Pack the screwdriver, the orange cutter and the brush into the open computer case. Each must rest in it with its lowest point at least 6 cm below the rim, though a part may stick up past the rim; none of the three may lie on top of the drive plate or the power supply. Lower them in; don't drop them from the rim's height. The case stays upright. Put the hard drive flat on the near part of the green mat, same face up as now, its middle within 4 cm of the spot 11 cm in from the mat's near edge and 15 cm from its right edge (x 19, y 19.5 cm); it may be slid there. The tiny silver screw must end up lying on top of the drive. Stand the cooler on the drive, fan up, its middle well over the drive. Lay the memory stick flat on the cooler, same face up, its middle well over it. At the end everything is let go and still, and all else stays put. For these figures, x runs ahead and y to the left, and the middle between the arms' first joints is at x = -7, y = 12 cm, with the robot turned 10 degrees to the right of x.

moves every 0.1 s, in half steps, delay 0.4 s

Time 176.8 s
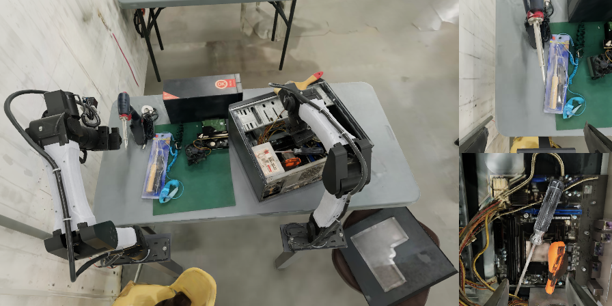C560 R564704391527595518540506409051 L405672360495588547600501508092

R529468561509484474500
R527470571511482473500
R526470589513482471500
R525476565509486476500
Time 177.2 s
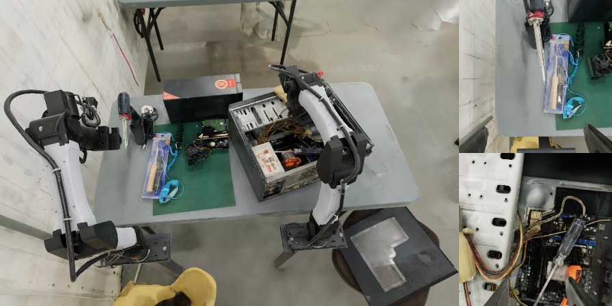C560 R567698403536589527550506414051 L405672360495588547600501508092

R525476567509486476500
R525472575511484473500
R526470591513482471500
R525478563507486476500
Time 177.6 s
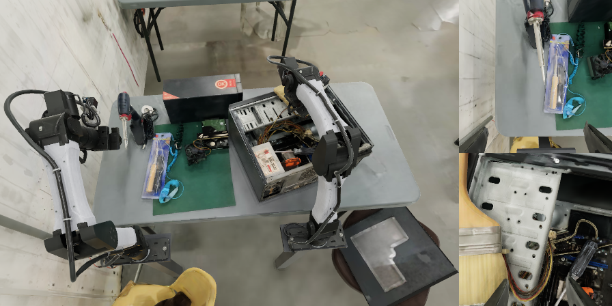C560 R568695413541584535557505418051 L405672360495588547600501508092

R527478563507486478500
R525472569511486481500
R527472573513486481500
R527480561509488482500
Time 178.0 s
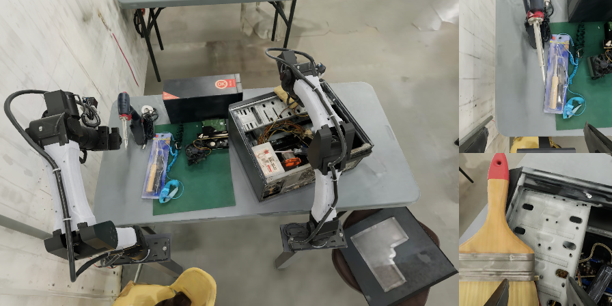C560 R569694425546578543564505423051 L405672360495588547600501508092

R522484539503492486500
R521484533506494494500
R523482531508496500500
R523482531510496504500
